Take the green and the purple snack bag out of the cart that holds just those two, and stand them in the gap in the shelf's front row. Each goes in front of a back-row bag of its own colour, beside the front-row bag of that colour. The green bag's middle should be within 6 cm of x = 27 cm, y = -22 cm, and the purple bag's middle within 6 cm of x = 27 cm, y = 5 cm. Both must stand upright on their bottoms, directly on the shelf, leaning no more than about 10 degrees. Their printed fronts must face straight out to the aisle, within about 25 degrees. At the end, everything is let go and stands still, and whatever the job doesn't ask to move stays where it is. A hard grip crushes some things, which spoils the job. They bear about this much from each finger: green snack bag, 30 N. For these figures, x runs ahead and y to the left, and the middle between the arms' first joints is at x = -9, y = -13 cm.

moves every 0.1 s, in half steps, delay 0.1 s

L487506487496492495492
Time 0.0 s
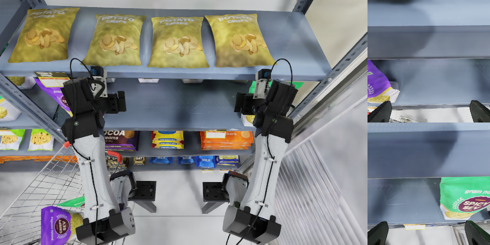C561 R564643359500558581600502499092 L439643359501556583600499499092

L472510476494484491492
L454520465489472487500
L446524458488466481500
L444530457486464477500
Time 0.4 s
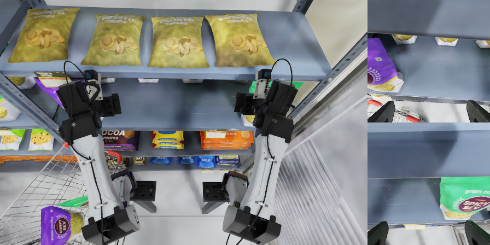C561 R564643359500558581600502499092 L431647354493563578599495513085

L446534458484464476500
L447538460485464475500
L446540462485464475500
L445546464485464475500
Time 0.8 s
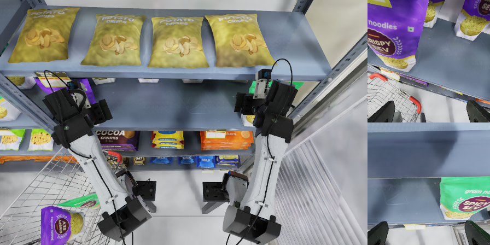C561 R564643359500558581600502499092 L422652347485570570594487532085

L447550463483464473500
L448554459483464473500
L449558457482464472500
L468540471489476479500
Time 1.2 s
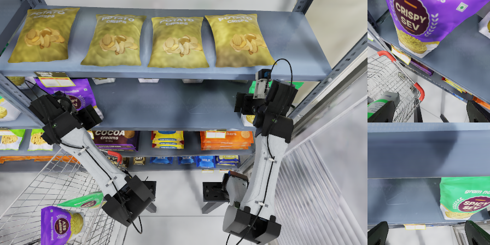C561 R564643359500558581600502499092 L412660340481579558583481553085

L469538470489476479500
L463544461487472478500
L469538470490476482500
L470540465488474481500
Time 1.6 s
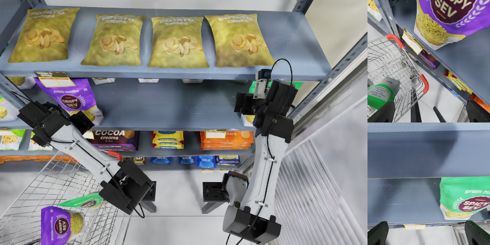C561 R564644359500558581600502499092 L404667334482586548571477567085

L463546457486470480500
L467542461487474483500
L466544456485472482500
L463546449485470479500
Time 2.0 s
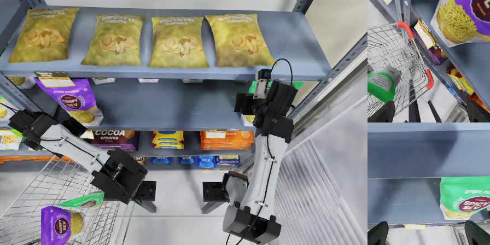C561 R564644359500558581600502499092 L399673329484590541559475576085

L469542455485474482500
L466542451487472483500
L465540446487470483500
L467536450486472484500
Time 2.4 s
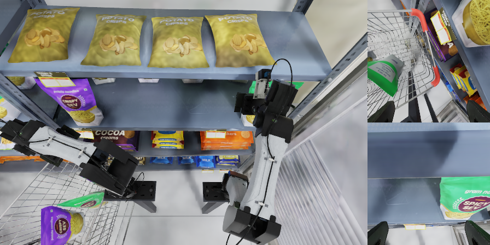C561 R564644359500558581600502499092 L393680321489594533545475586085

L467540450484472483500
L463538442484470483500
L464534448488472486500
L462532444487472487500
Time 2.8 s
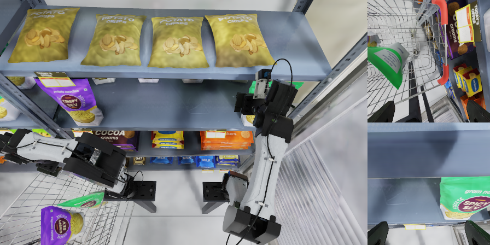C561 R564644359500558581600502499092 L389688313497597525529477593085

L458526446487472490500
L456526445487472490500
L466514463489480495500
L469508467491484499500
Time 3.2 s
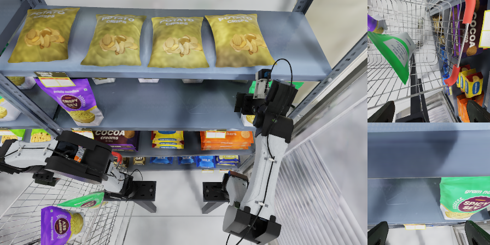C561 R564644359500558581600502499092 L386693306502598520517480596085

L468506469493484500500
L467510466491484499500
L471510471492486498500
L473506474493488500500
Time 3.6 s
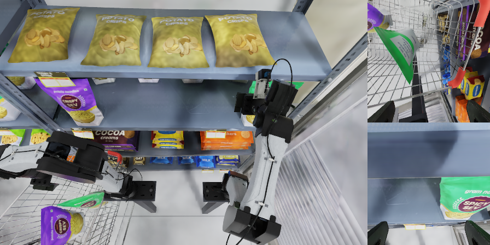C561 R564644359500558581600502499092 L383696302505598517510482598085

L474502477493488500500
L476502478495488501500
L476504478495488501500
L477504476493488500500
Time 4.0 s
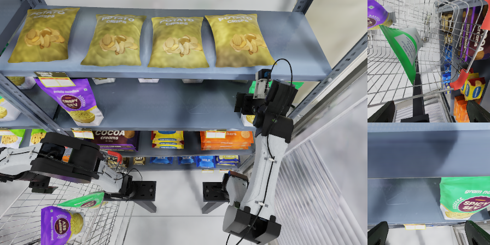C561 R564644359500558581600502499092 L382698300507598516505483598085

L476502481493490503500
L478498486495492504500
L481496489495494504500
L483494490495496504500
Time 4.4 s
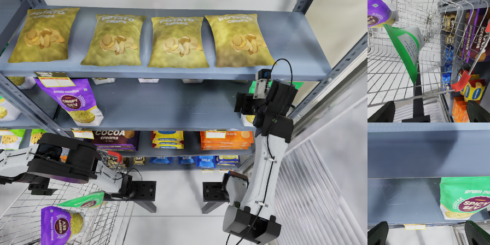C561 R564644359500558581600502499092 L381699298507599515503485599085

L483494490495496504500
L484494492497496505500
L488496493
L493498496
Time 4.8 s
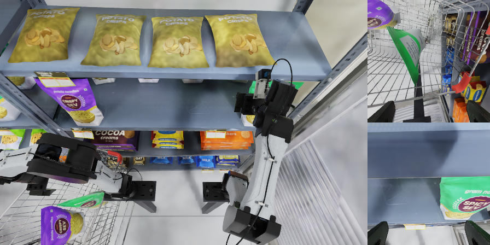C561 R564644359500558581600502499092 L380698298505599514502486599085

L495500497
hold
hold
hold
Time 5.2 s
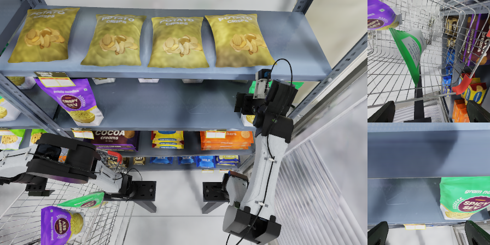C561 R564644359500558581600502499092 L379698297505599514502486599085

hold
L500522488500494496500
L503546476502488489500
L511568467500484484500
L524582465501484479500
L534586467502484478500
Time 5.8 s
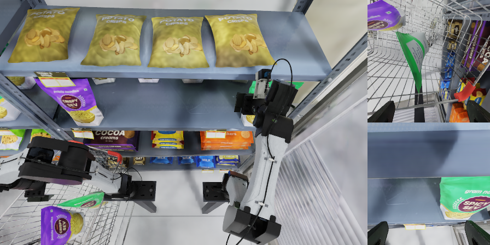C561 R564644359500558581600502499092 L376706292506599514494486599085

L542586465503482476500
L546582463503482476500
L550580465503482476500
L547584477503486480500
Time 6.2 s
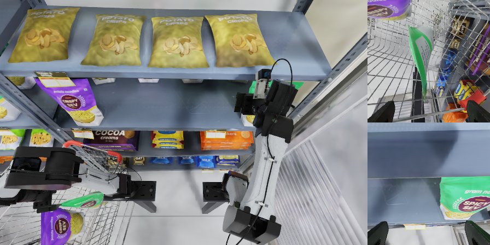C561 R564644359500558581600502499092 L378717285512598515483487598085

L543588491503490483500
L542584500502494485500
L542562504502496485500
L542550507503498488500
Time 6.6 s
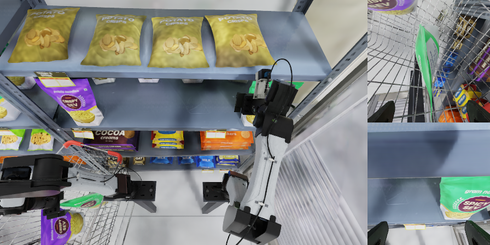C561 R564644359500558581600502499092 L381732282516597517476487596085

L537546509502498489500
L539546510502498489500
L539540512502498489500
L539532512502500489500
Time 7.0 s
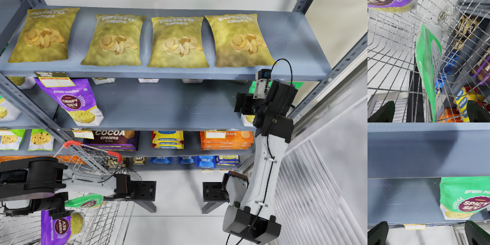C561 R564644359500558581600502499092 L381737282516597517476487596085

L537528513504500490500
L535526512504500490500
L537526513504502490500
L537524513504502490500
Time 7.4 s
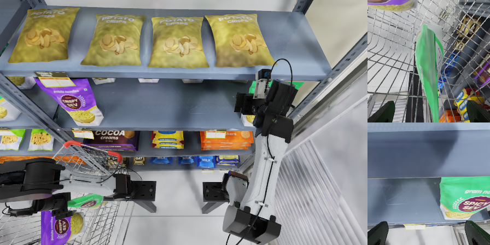C561 R564644359500558581600502499092 L382741282516597517475488596085

L537524513504502490500
L534518514504500490500
L534512514502500492500
L532508513502502492500
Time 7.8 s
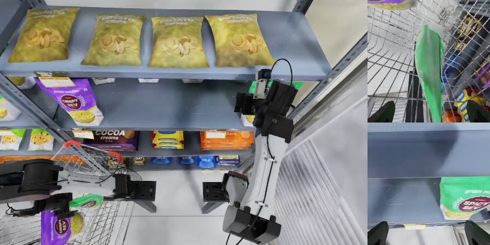C561 R564644359500558581600502499092 L382743283516597517475488596085

L532506513502502492500
L530506512502502492500
L530506512502502492500
L523504509501500494500
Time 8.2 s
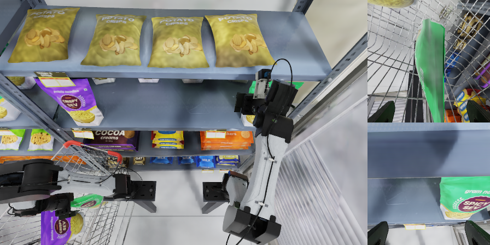C561 R564644359500558581600502499092 L385744283518597517474488596085

L515502507
L506500506
L504500505
hold
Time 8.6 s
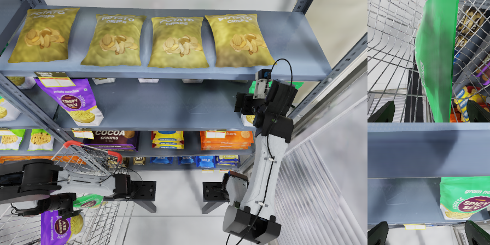C561 R564644359500558581600502499092 L386744283519597517474488596085

hold
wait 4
L498502503500502500495
L498504508500500500495
L498504508500500500492
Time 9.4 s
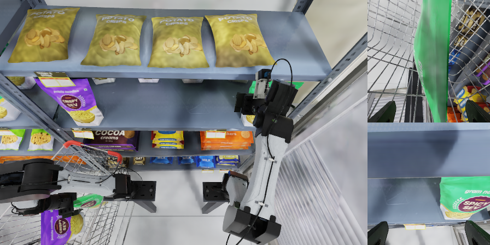C561 R564644359500558581600502499092 L387744284520597517474488596080

L498504503500500500492
L499502502500500500492
L500504500500500500492
L500504500500500500492
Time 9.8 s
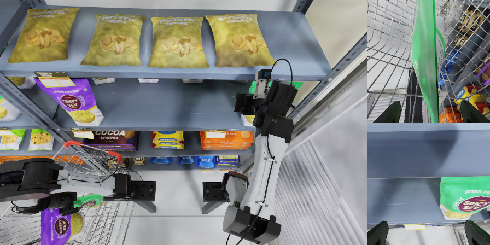C561 R564644359500558581600502499092 L386744285520597517475488596068

L500504500500500500492
L500502500501500498492
L500502500501500498492
L500502500500500500492
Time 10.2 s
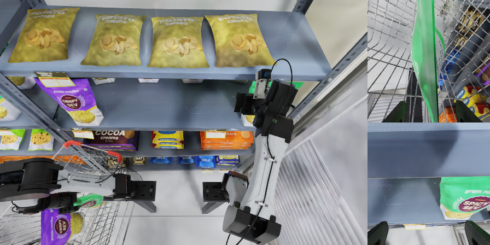C561 R564644359500558581600502499092 L387745285520597517475488596055

L496500500502500501492
L498500499500500500492
L498498499500500500492
L496498500502500501492
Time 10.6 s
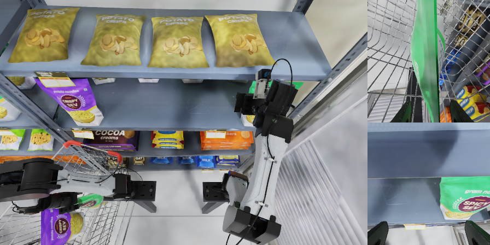C561 R564644359500558581600502499092 L387745285520596517475488596043

L496500500501500503492
L496500500501500503492
L498498499500500500492
L498498499500500500492
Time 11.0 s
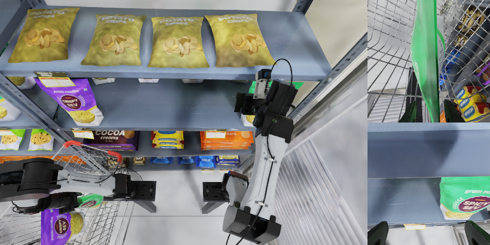C561 R564644359500558581600502499092 L387745285520596517475488596031

L497498501502500501492
L496500500501500503492
L497498501500500500492
L498498499500500500492
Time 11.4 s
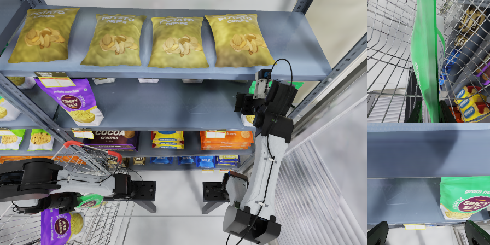C561 R564644359500558581600502499092 L387745285520596517475488596018

L496500500500500500493
L496500500501500503495
L496500500
hold
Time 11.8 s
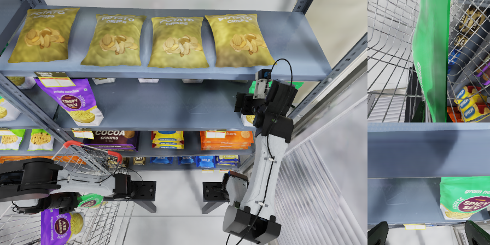C561 R564644359500558581600502499092 L387745285520597517475489596015

L492472498500500500506
L488444493
L478400489
L467366485496498510500
L461346488493498515500
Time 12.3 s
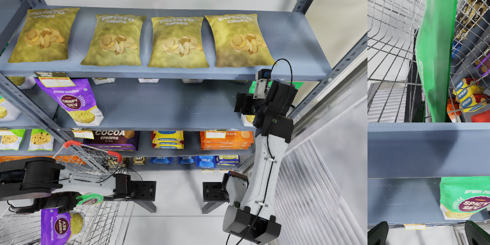C561 R564644359500558581600502499092 L389737285527595518474489596014

L463344491491496518500
L482350510487494513500
L497356524483490508500
L512364545481486507500
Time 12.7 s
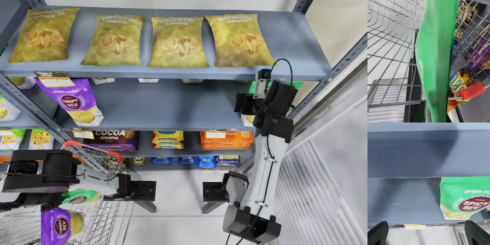C561 R564644359500558581600502499092 L387711286525596515473492596014

L518370558480482509500
L532378566483476513500
L542384570484474514500
L550394575489470514500
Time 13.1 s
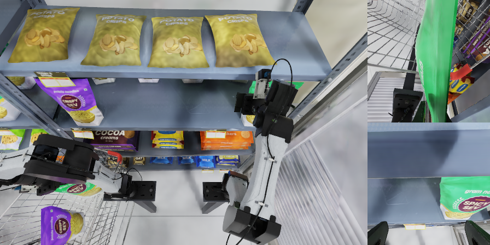C561 R564644359500558581600502499092 L394693297525596509468499595014

L555400583494468517500
L559406588502468520500
L566406592507468523500
L574402583513468524500
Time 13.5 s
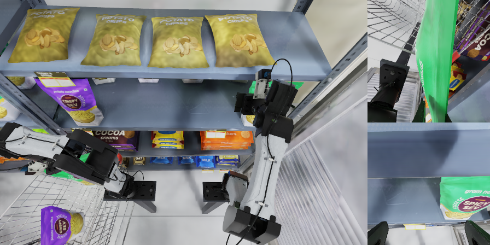C561 R564644359500558581600502499092 L404679311517598508461500592014

L581400575518468528500
L587400565526472527500
L593400559529478525500
L586414548528484515500
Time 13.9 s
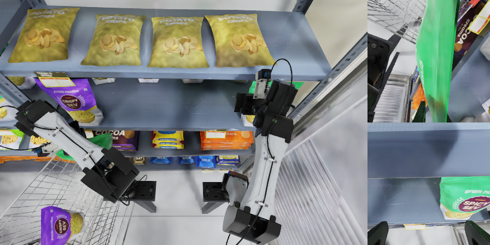C561 R564644359500558581600502499092 L419665323503598518458485589014

L578430541525488508500
L567442536523492505500
L545454525518492504500
L546456524517496503500
